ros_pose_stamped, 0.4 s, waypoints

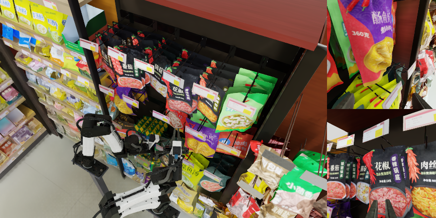R 190 -207 1464, 74 40 54, 48 -88 0, 10. L 255 -121 1171, 61 -79 -2, -79 -61 -1, 70. Camera -302 -446 2273, 54 33 -77, 52 -85 0
right_pose: {position: {x: 0.1900, y: -0.2068, z: 1.4643}, orientation: {x: -0.463, y: -0.118, z: -0.851, w: 0.216}}
right_gripper: {position: 0.0098}
left_pose: {position: {x: 0.2548, y: -0.1215, z: 1.1705}, orientation: {x: 0.641, y: -0.316, z: 0.630, w: 0.305}}
left_gripper: {position: 0.0702}

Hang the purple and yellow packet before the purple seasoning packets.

right_pose: {position: {x: 0.1898, y: -0.2067, z: 1.4645}, orientation: {x: -0.463, y: -0.118, z: -0.851, w: 0.216}}
right_gripper: {position: 0.0102}
left_pose: {position: {x: 0.2567, y: -0.1182, z: 1.1778}, orientation: {x: 0.630, y: -0.309, z: 0.641, w: 0.311}}
left_gripper: {position: 0.0709}
